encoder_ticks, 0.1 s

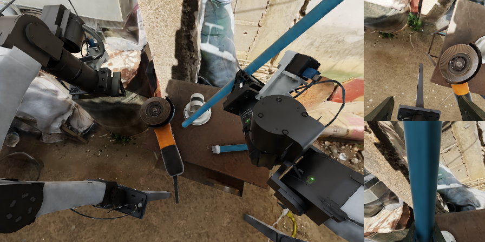R joints 53 84 62 9 36 44, 346 -12 301, 94 28 -17, 13 -80 -58, 20. L joints 8 86 91 -84 1 -5, 285 349 223, 19 1 -98, 23 -97 3, 86. Camera 94 23 615, 35 21 -91, 25 -96 -13
2650,2999,2754,2151,2454,2545,20,2143,3030,3083,1095,2059,1990,86

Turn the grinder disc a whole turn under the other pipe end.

2610,2994,2848,2061,2339,2660,0,2159,2989,3104,1087,2082,2020,86
